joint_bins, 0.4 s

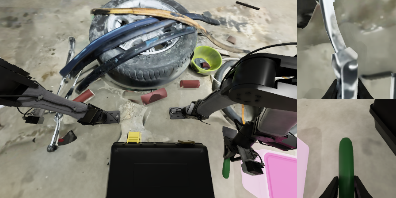R joints -122 82 34 -26 48 77, -231 -383 66, -72 24 -65, 39 91 -11, 27. L joints 62 100 52 -54 -19 -107, 52 467 17, -39 -2 -92, 20 97 -10, 29. Camera -77 6 568, 30 -6 -95, -7 -100 4

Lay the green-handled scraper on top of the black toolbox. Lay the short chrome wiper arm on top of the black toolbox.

128 128 129 127 128 129 0 134 129 122 131 107 131 0
